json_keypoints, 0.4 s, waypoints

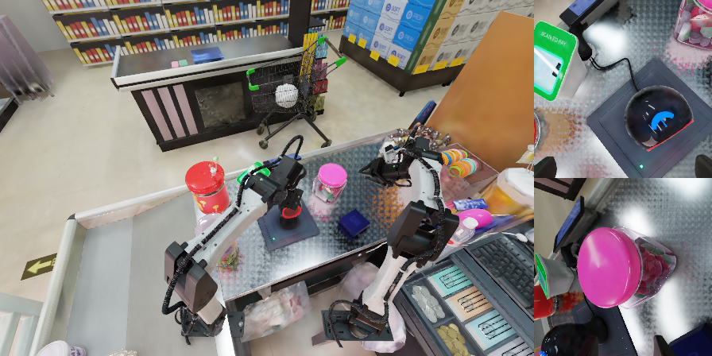R 462 -319 208, 50 49 -71, -15 -76 -63, 39. L 355 10 238, 60 -11 -79, -36 -92 -14, 94. Camera -90 42 842, 64 2 -76, 1 -100 -2
{"right": {"points": [401.9, -378.6, 293.3, 466.5, -297.1, 226.6, 457.9, -341.8, 189.5]}, "left": {"points": [283.2, 23.5, 332.7, 335.0, -42.8, 229.8, 375.8, 62.5, 245.8]}}

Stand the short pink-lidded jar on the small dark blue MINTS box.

{"right": {"points": [489.1, -416.7, 191.5, 558.4, -316.2, 172.9, 551.1, -338.0, 119.3]}, "left": {"points": [296.1, -134.1, 249.9, 389.6, -199.3, 181.7, 412.8, -90.0, 204.4]}}
